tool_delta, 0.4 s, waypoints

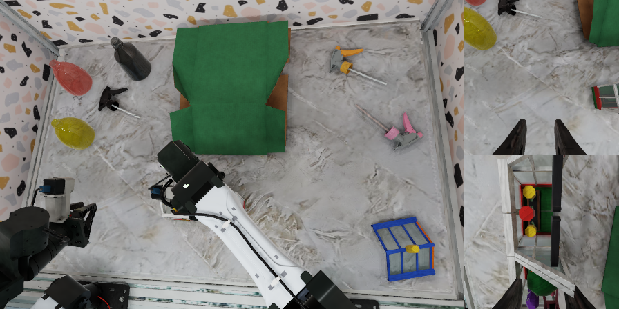R -183 720 100, -22 98 1, 6 0 100, 45. L -449 662 83, 7 78 63, 99 1 -12, 29. Camera 844, -17 95 27, 98 17 0

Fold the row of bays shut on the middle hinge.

R499500439498502504500 L495554513504527491494
